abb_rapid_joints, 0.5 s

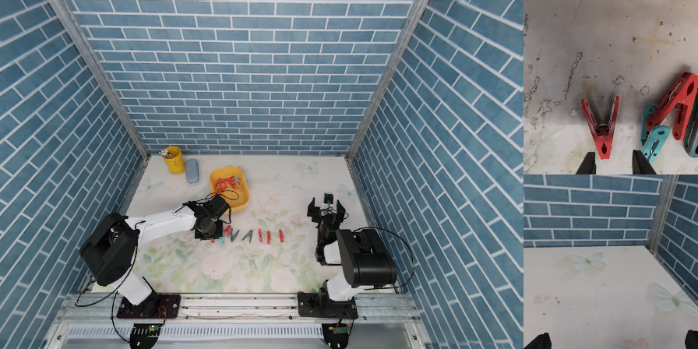R joints 1 89 10 71 13 -4, 359 -341 128, 97 -22 -13, -20 -97 11, 92. L joints -40 96 57 -43 -6 -44, 249 121 45, 19 -1 -98, 8 -100 2, 27. Camera -127 -67 879, 64 -1 -77, 0 -100 1
T_ROB_R: MoveAbsJ [1.0,88.7,10.0,71.2,12.9,-4.3], vmax, fine, tool0;
T_ROB_R: g_MoveTo 92.2;
T_ROB_L: MoveAbsJ [-40.0,95.9,57.3,-43.0,-6.4,-44.3], vmax, fine, tool0;
T_ROB_L: g_MoveTo 26.8;

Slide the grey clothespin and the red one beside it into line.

T_ROB_L: MoveAbsJ [-40.7,102.7,80.3,-62.0,-1.0,-20.9], vmax, fine, tool0;
T_ROB_L: g_MoveTo 32.3;
